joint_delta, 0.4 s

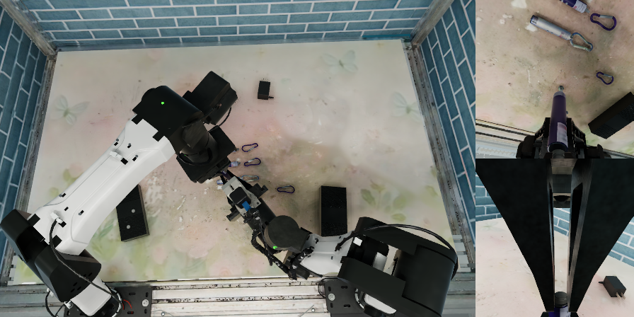R joints 61 101 23 81 25 -14, 259 18 164, 81 59 4, 57 -79 21, 12. L joints -40 108 108 -82 13 -76, 262 27 195, -6 -26 -96, 57 -80 18, 7. Camera 52 -13 828, 35 0 -94, -3 -100 -2

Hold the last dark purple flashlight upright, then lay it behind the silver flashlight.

R500500500501500500488 L500498500501500499512
